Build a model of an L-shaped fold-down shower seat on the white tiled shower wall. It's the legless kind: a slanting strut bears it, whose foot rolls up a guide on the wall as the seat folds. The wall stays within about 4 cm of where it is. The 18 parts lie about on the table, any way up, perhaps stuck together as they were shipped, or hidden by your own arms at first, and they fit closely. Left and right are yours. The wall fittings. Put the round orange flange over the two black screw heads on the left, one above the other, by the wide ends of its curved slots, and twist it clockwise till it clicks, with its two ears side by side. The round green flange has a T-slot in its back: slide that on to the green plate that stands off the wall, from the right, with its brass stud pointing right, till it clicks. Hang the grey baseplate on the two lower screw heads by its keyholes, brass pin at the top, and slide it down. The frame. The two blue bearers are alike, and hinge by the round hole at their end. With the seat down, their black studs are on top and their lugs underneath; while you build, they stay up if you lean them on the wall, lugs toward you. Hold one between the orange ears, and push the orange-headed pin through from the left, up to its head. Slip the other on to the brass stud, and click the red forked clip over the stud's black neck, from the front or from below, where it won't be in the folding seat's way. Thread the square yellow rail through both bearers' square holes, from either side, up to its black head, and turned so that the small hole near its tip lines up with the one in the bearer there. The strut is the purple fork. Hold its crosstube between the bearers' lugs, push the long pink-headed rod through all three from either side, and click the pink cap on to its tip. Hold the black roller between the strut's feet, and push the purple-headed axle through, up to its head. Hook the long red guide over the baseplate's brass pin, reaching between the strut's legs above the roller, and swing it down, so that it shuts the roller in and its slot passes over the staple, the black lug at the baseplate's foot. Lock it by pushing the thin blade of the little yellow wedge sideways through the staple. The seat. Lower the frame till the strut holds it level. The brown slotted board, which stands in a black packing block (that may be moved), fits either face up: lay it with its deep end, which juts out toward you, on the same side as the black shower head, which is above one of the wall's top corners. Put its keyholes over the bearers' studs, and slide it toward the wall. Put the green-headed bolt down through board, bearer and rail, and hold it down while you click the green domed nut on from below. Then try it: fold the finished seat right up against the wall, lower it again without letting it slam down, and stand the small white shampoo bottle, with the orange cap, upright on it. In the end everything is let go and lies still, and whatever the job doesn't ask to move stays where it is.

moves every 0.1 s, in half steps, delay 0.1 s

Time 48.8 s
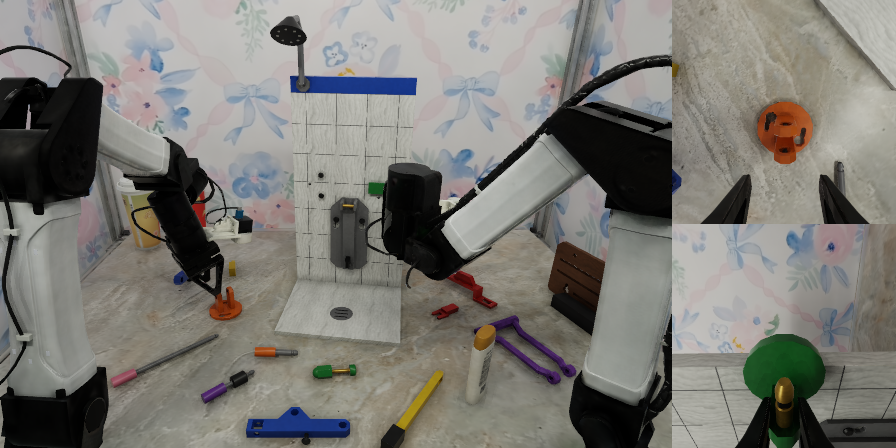C523 R531563433513500599499600500019 L442604416522596515560499420049

R483496505
R479496504
R481496505
R482496506
R481496505
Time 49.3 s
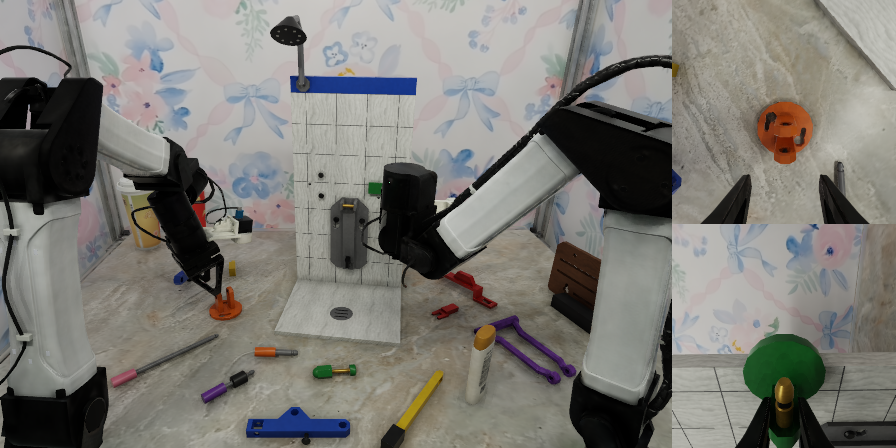C523 R530563433516500599499600500019 L442604416522596515560499420049

R478496503501494498490
R478496503501492498490
R481496505501494498490
R482496506501494498490
R482496506501494498490
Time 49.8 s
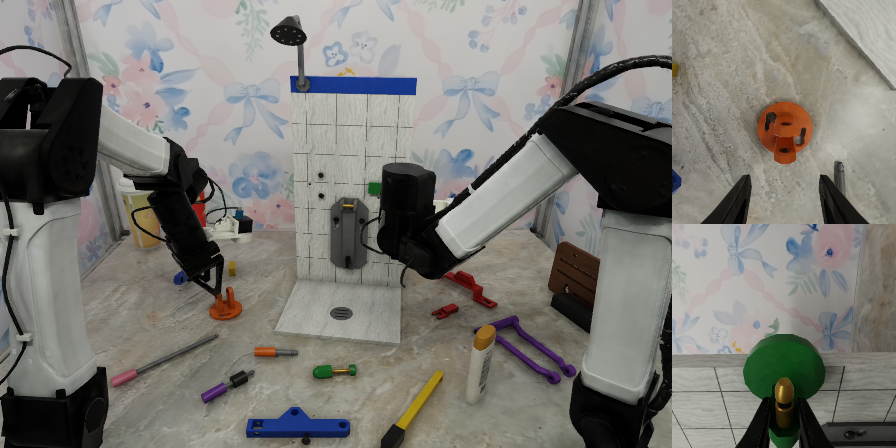C523 R530563433517500599499600500019 L442604416522596515560499420049

R481496505501492498490
R481496505501492498490
R481496505501492498490
R481496505501492498490
R485496503501492498490
R489496501501490498490
R490496500501490498490
R490496497501490498490
R485498496501490498490
R481496498501490498490
R476496499501490498490
R473496499501490498490
R470496502501490498490
R468496502501490498490
R469496504501492498490
R475496503501492498490
R479496501501492498490
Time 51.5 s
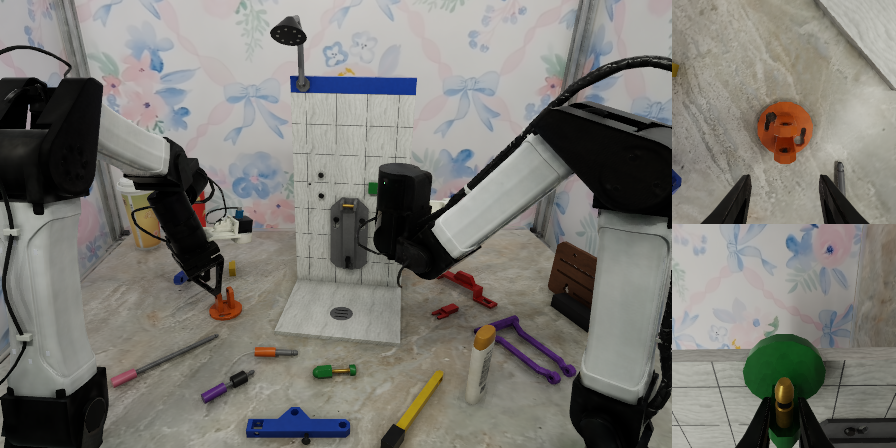C523 R529563433516500599499600500019 L442604416522596515560499420049

R482494501501492498490
R482494501501492498490
R482494501501492498490
R482494501501492498490
R484496500
R493498499
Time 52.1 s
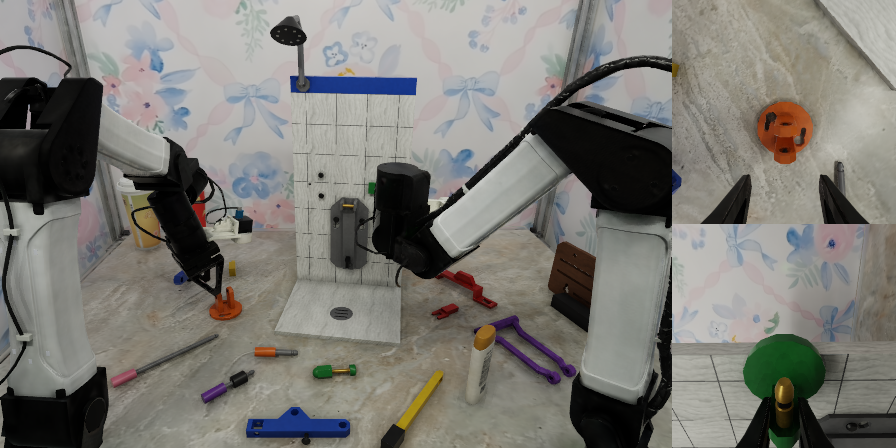C523 R527563434513500599500600500019 L442604416522596515560499420049

R496498499
R496498499
R498498499
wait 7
R490498500
R484498500
R477498500
R473498499
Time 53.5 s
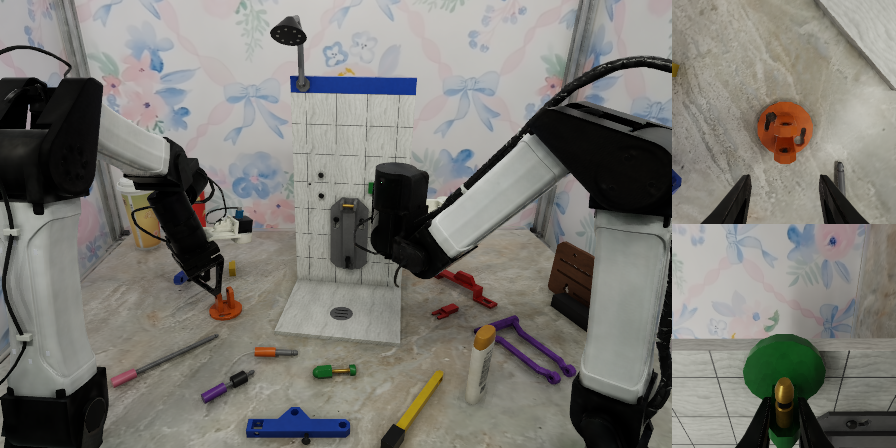C523 R526563434513500599500600500019 L442604416522596515560499420049

R472498501
R471500498
R467500500
R464500500
R444498500499490502490
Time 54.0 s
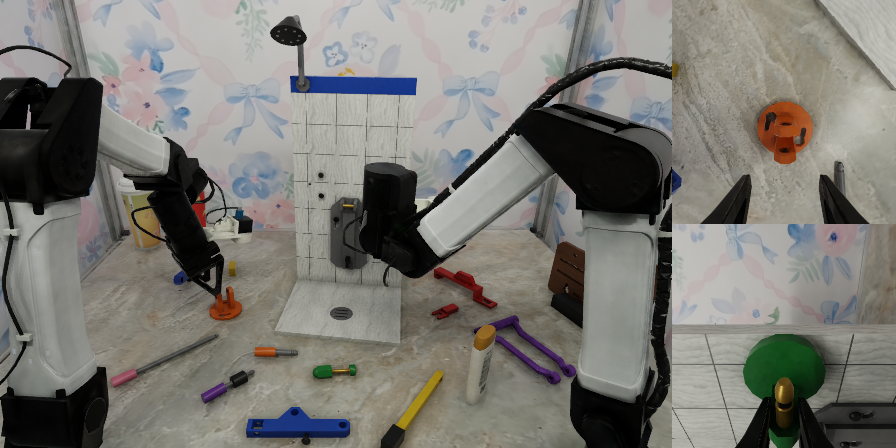C523 R523563434516500599500600500019 L442604416522596515560499420049

R419498500499480502490
R419498500500476500490
R406498497502464501490
R387496495502452501490
R387498495502450501490
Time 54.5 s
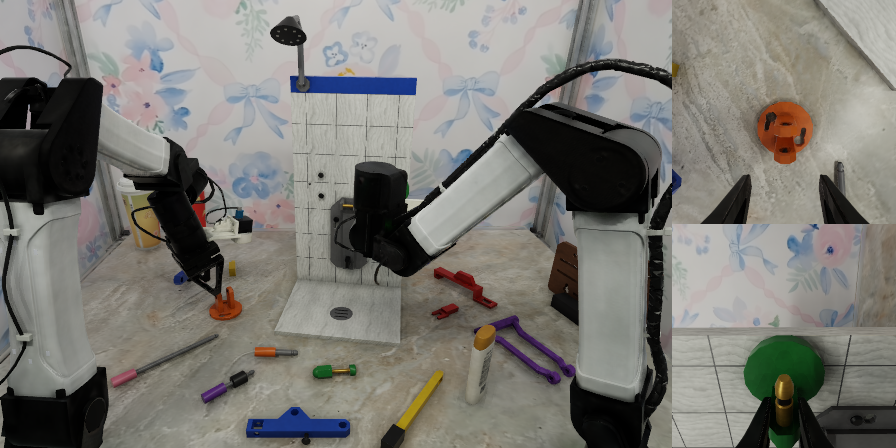C523 R523563434522500598500600500019 L442604416522596515560499420049

R390496495502452501490
R390496495502452501490
R403498497502458501490
R413498498502462501490
R422498499502466501490
R428498502502470501490
R433498501502472501490
R438498502502474501490
R445498502500478500490
R451498504500480500490
R452498503502480501490
R452498503502480501490
R452498503500480500490
R452498503500480500490
R452498503500480500490
R452498503502480501490
R452498503500480500490
R452498503500480500490
R452498503502480501490
R460500502500484500490
R469498501502488501490
R468500502500488500490
R474500500500490500490
R480498500502492501490
R484500500500494500490
R490500500500496500490
R496500499500498500490
R500500497500500500490
R500500497500500500528
R500500497500500500528
R501500498500502500519
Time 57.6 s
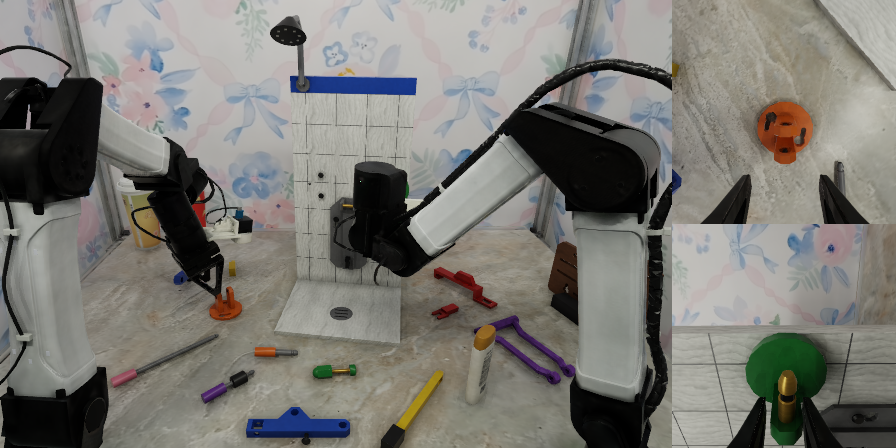C523 R521562434519499598499600501045 L442604416522596515560499420049

R513504500498506499500
R517506501498508496500
R517506501498508496500
R514506501497508498500
R513506500498506499500
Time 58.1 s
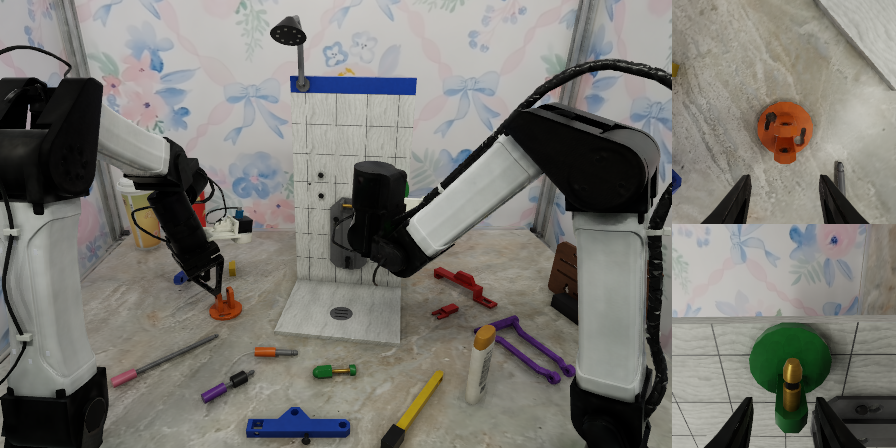C523 R521562434519499598499600501045 L442604416522596515560499420049

R510506500
R506506499
R503506500
R501506498
R500506500
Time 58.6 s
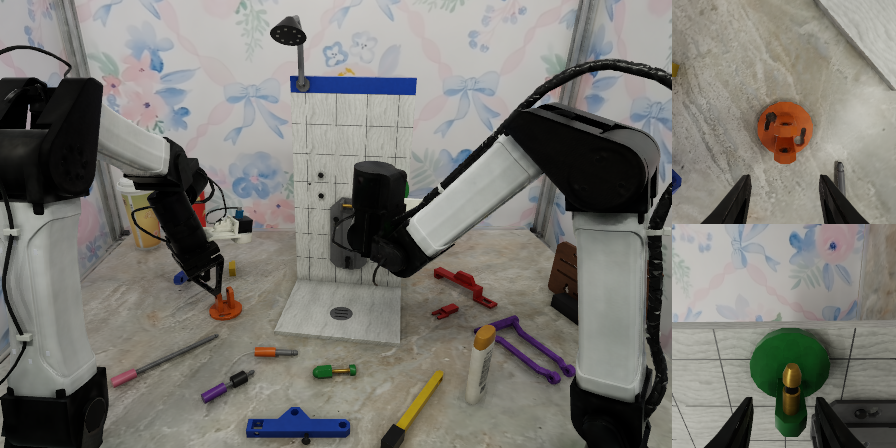C523 R522562434521499598499600501045 L442604416522596515560499420049

R500506500
R500506500
R500506500
R500506500
R500506500
R500506500
R500506500
R500504500
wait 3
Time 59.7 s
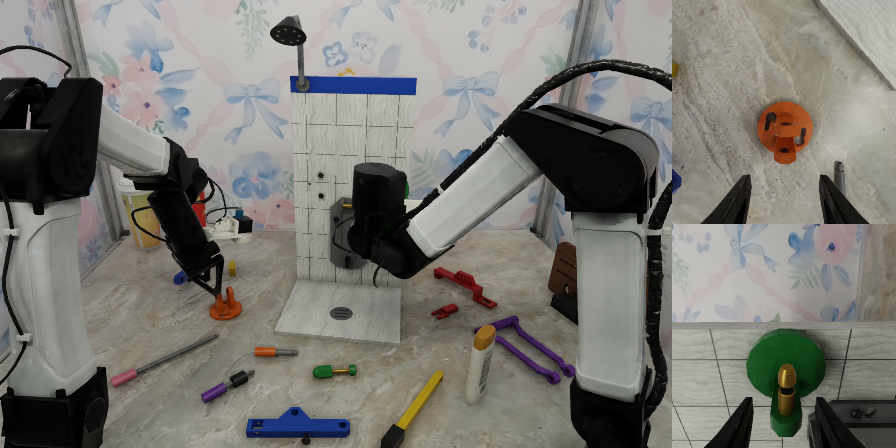C523 R522562433521499598500600501045 L442604416522596515560499420049

R491500475
R482500448
R491498440500494497460
R499484440500490497460
R534484466497480488476
R557490492494472478500
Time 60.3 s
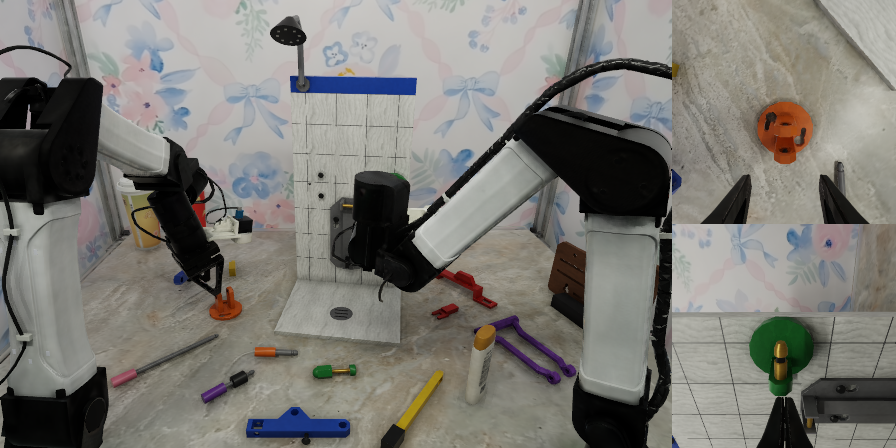C523 R522565425516501599503600499000 L442604416522596515560499420049

R563480507496462476500
R563472514497456478500
R545476510497448475500
R533484506494444472500
R509490502494454478500
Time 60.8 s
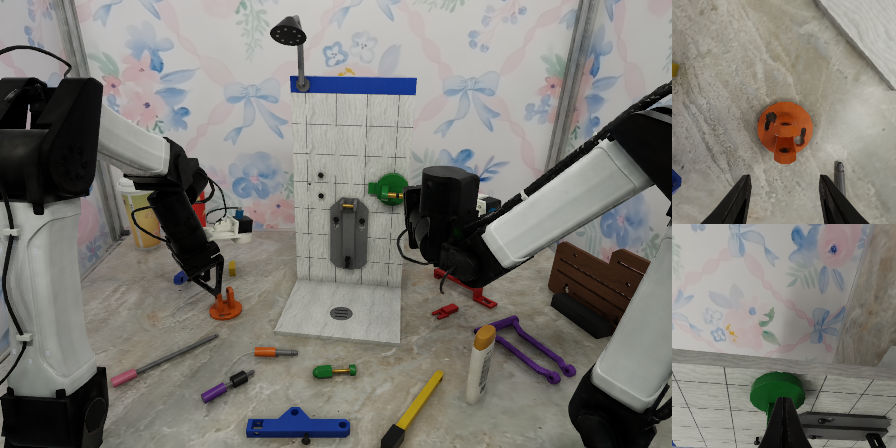C523 R540563428498504600516599497000 L442604416522596515560499420049

R501492498496456479500
R500496497495458481500
R508496496496462482500
R511486496500468487500
R490486497503472490500
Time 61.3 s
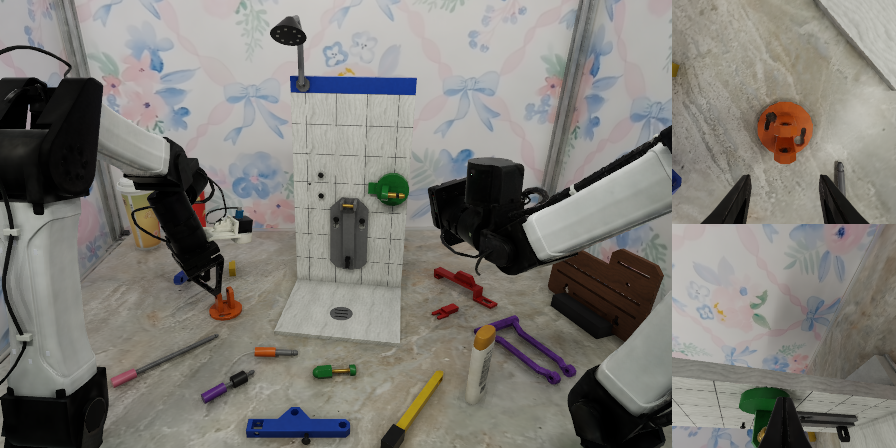C523 R546564429480510597527596496000 L442604416522596515560499420049

R477486500503478492500
R473484505504484495500
R479482511505488497500
R482476516507492498500
R484464520508492499500
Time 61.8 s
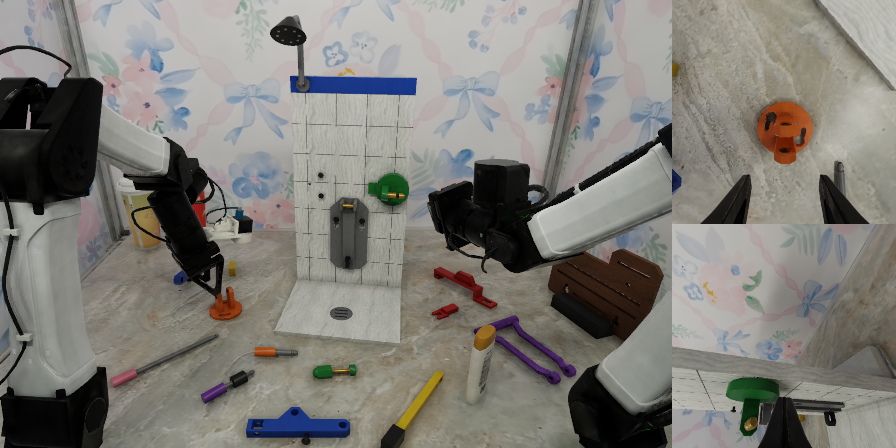C523 R543568429471515595532595494000 L442604416522596515560499420049

R489454517513496500500
R493454512512496501500
R495458509512498501500
R497458508512498501500
R497458508512500501500
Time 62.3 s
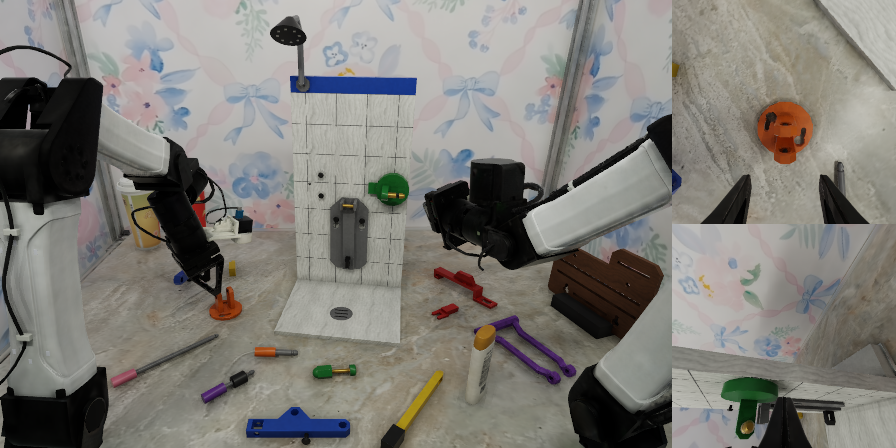C523 R542567431469515594532595495000 L442604416522596515560499420049

R498458509512500501500
R497462508510500503500
R499474504507500501500
R500484500
R501490498
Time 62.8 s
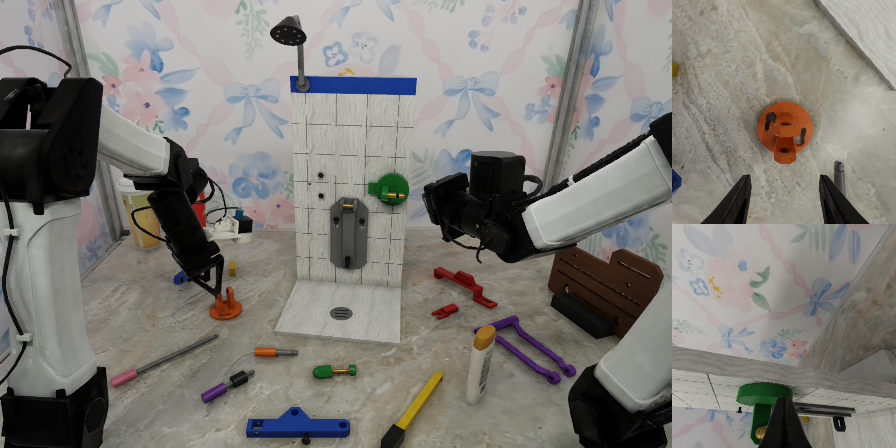C523 R541563432469512594532595499000 L442604416522596515560499420049

R501490498
R501490498
R501492498
R500492500
R500494500
hold
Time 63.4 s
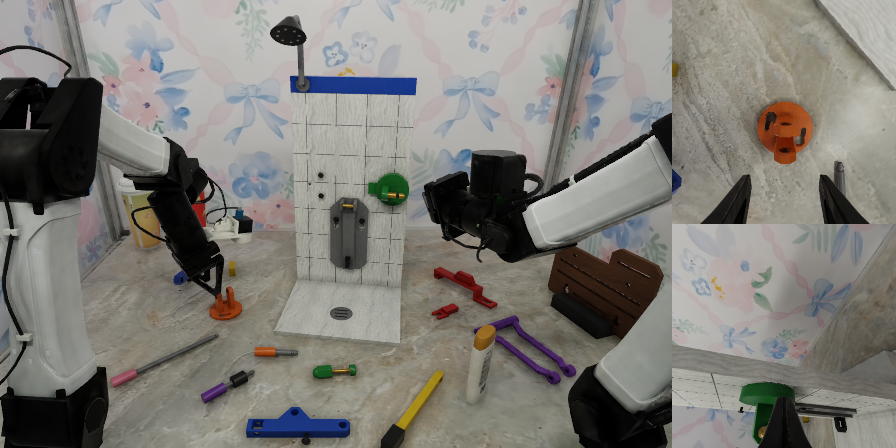C523 R541563432469511594532595499000 L442604416522596515560499420049

hold
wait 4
R496502505498486509500
R492502507495472516500
R489504511494460523500
R477510510490452525500
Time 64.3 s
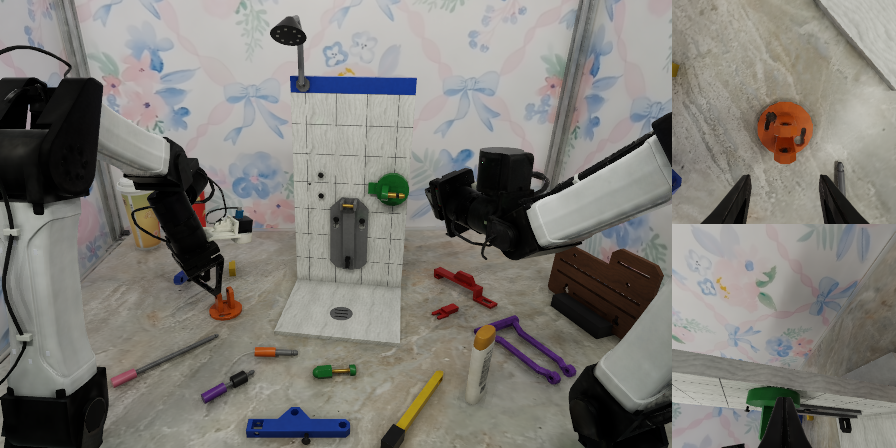C523 R543560433463508592527596503000 L442604416522596515560499420049

R467518507489446527500
R463516502488444529500
R463512499488442529500
R466508498488442529500
R462508496490448525500
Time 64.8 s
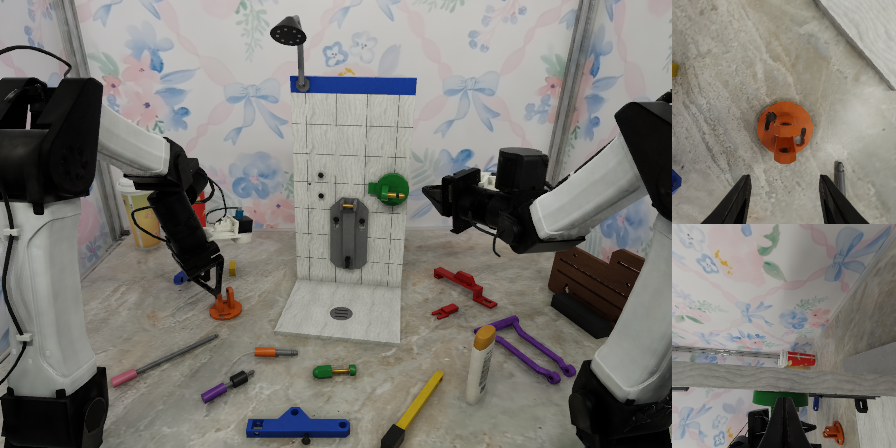C523 R541562437437504577511599503000 L442604416522596515560499420049

R462508493490456523500
R455510490492468517500
R456508491494478511500
R461510495495488506500
R463514499493492502500
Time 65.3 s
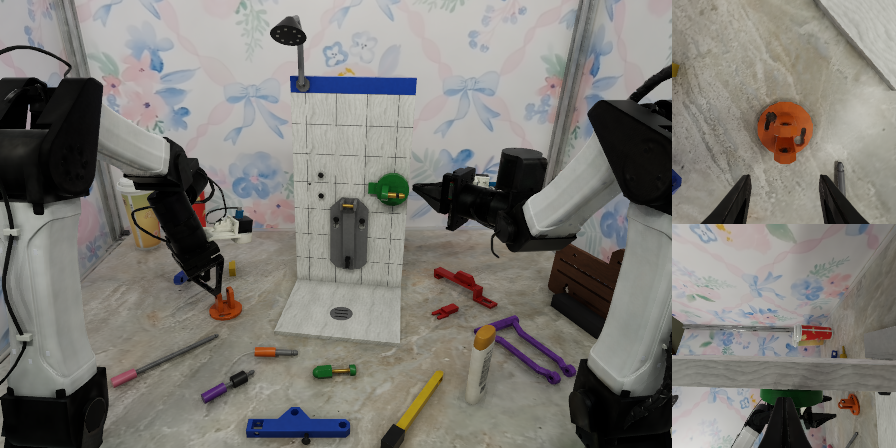C523 R536560436424498566501600504000 L442604416522596515560499420049

R463518502492494501500
R466522504490498503500
R465530503489498501500
R460532502489496501500
R454532497487492500500
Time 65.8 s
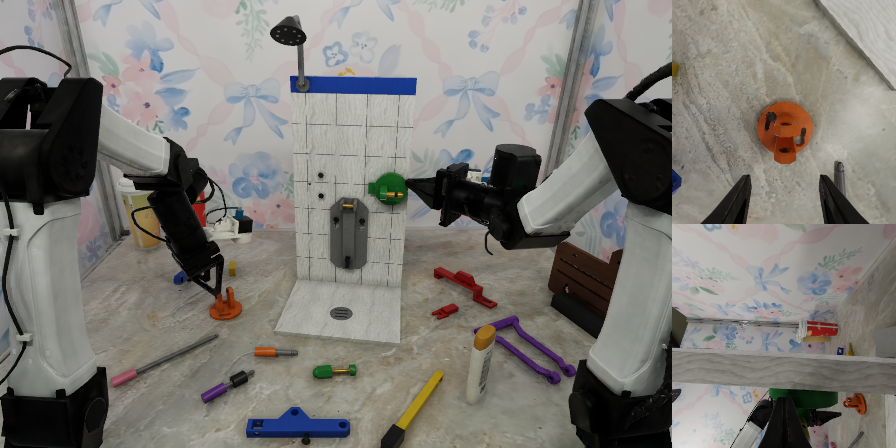C523 R533558436423497564500600506000 L442604416522596515560499420049

R449534493487490500500
R452534490487488500500
R466538491486488499500
R469538491486488499500
R464538487486486499500
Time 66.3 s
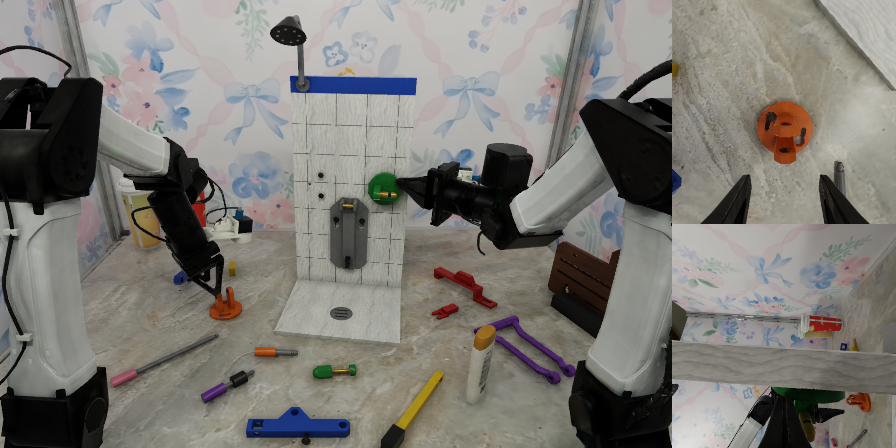C523 R529558435421496562500600507000 L442604416522596515560499420049

R464538487486486499500
R467538490486488499500
R481536495486492499500
R488532499487496500500
R490532500487496500500
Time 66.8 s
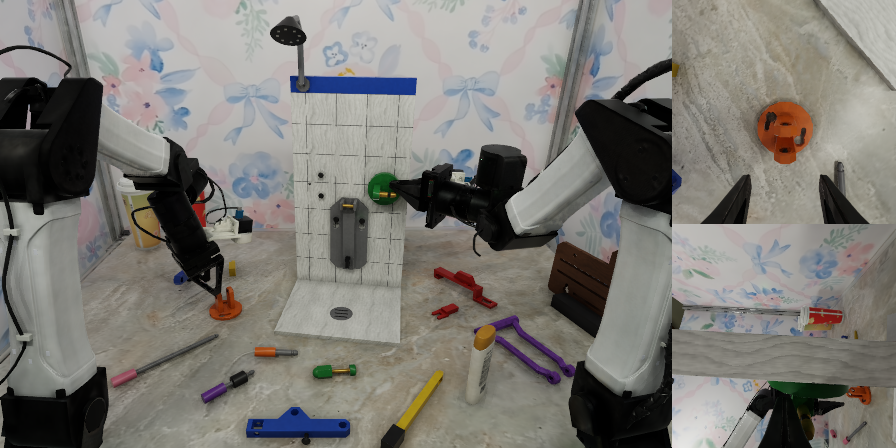C523 R526558434419496558500600506000 L442604416522596515560499420049

R490532500487496500500
R490528500488498499500
R493522499491498498500
R494522498491498498500
R496522499491500498500
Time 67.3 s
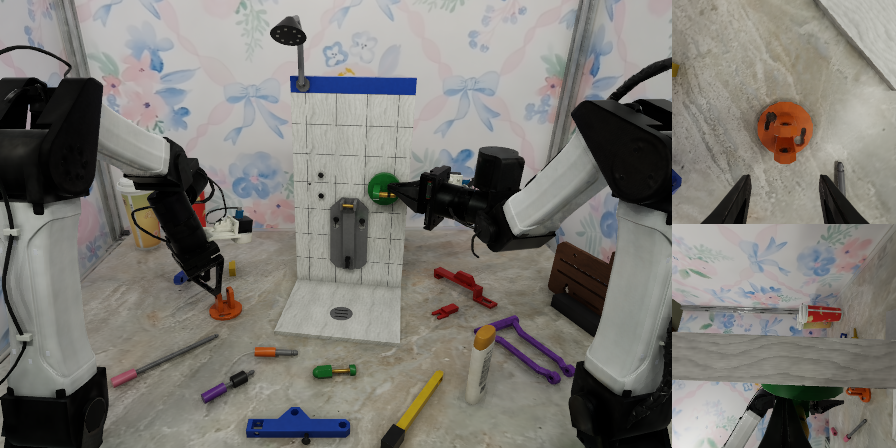C523 R525560434418497557499600504000 L442604416522596515560499420049

R498520499491500498500
R498520499491500498500
R497520498491500498500
R497520498493500499500
R518510499496500499500
R535502497500500500500
R540500498
R547502496500508500500
R551502497500514500500
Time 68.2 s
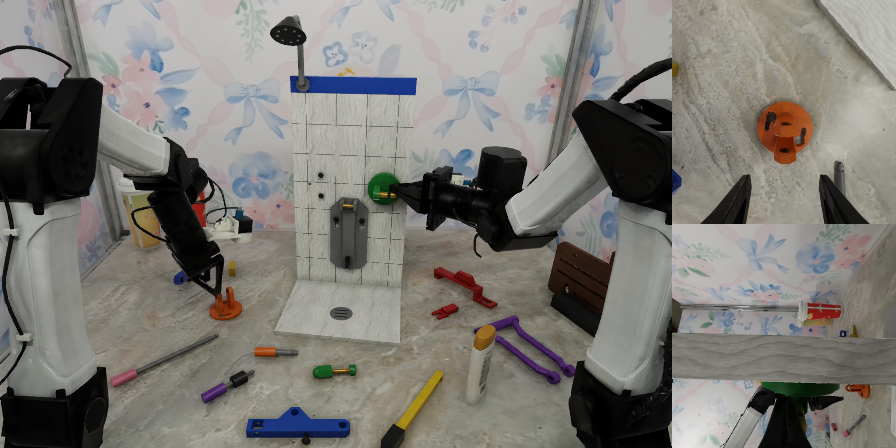C523 R527560433417498556499600503000 L442604416522596515560499420049

R547500496502516501500
R536488500504528501500
R529462505514540501500
R531450509519552502500
R531446512520556500500
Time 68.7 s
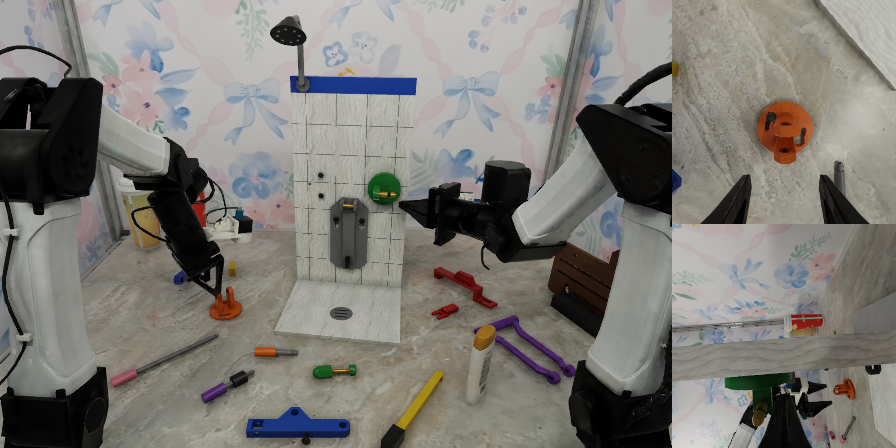C523 R530568433426506567501600492000 L442604416522596515560499420049

R539448518520562500500
R545450523520566500500
R540450521519558502500
R534448522520550503500
R534444519520540503500
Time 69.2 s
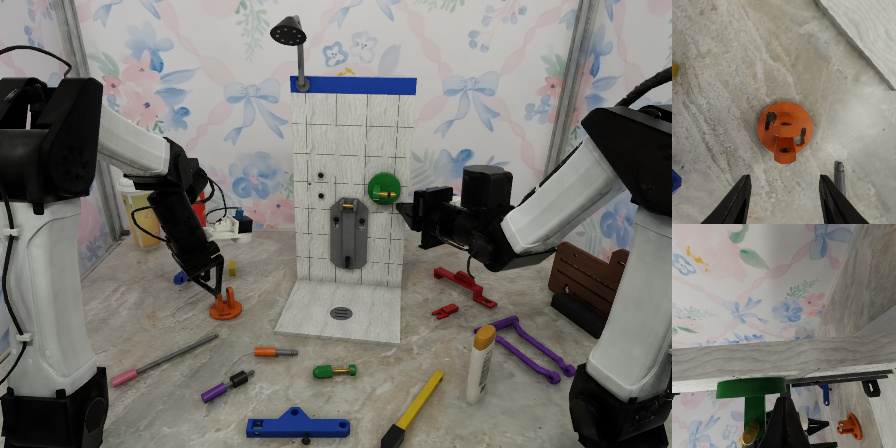C523 R530570435447509584502600491000 L442604416522596515560499420049

R532442515522530504500
R531442512522522504500
R528440509522516504500
R523440506521510506500
R519440505521508506500
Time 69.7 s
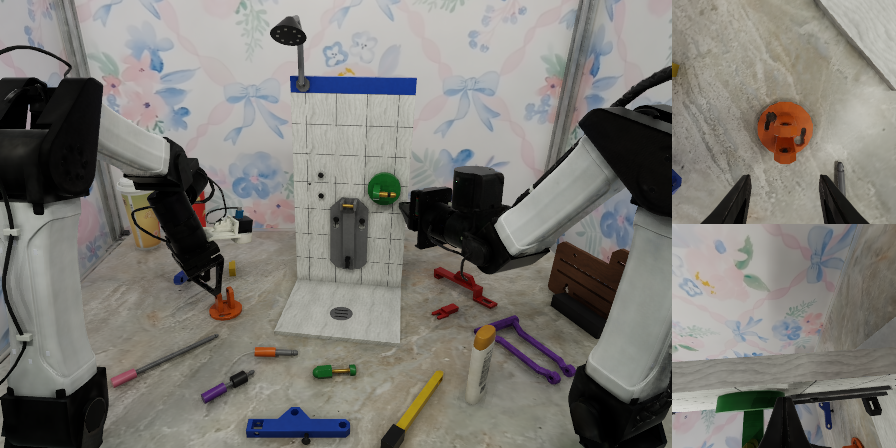C523 R532570436456509590503600491000 L442604416522596515560499420049

R516442502521506506500
R512446501519504505500
R507456501515502504500
R504472501509500502500
R502488501
